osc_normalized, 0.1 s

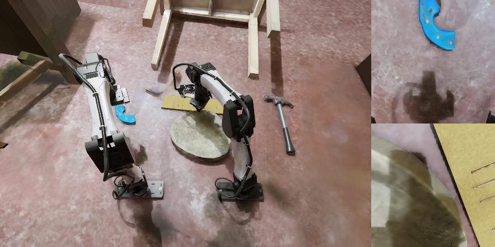R 374 -42 101, -1 -5 -100, 88 -48 1, 21. L 287 325 243, 21 9 -97, 34 -94 -1, 90. Camera -162 40 915, 48 -1 -88, 2 -100 2

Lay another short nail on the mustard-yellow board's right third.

[-0.060, -0.008, 0.000, -0.001, 0.006, 0.118, 0.55, 0.000, 0.000, 0.000, 0.000, 0.000, 0.000, -0.99]
